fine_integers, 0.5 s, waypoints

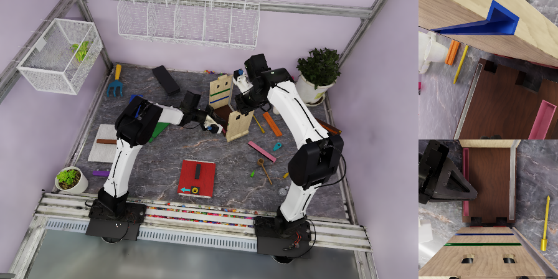R 386 -125 211, 32 20 -92, 53 -85 0, 40. L 431 -54 37, 13 -90 -42, -54 29 -79, 0. Camera -160 -30 888, 50 3 -87, 10 -100 2
38596,-12487,21149,-28686,-8191,-5688,3989,43115,-5428,3725,8086,-23589,15698,0

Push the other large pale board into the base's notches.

38633,-12439,21146,-28751,-8070,-5724,0,42978,-5305,3515,8317,-23374,15529,0
